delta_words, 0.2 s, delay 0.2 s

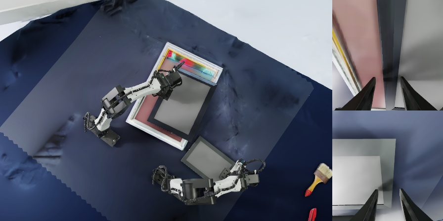R 318 1443 -126, -1 100 -2, 79 0 -61, 44. L -24 1429 324, -1 100 2, 89 2 -45, 52. Camera 1474, 0 99 16, 100 0 0

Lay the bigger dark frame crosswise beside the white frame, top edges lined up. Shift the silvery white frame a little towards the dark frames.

R left 5 up 47 away 15 tipaway 1 close 1 L left 1 up 17 near 4 tipnear 1 ccw 1 open 2
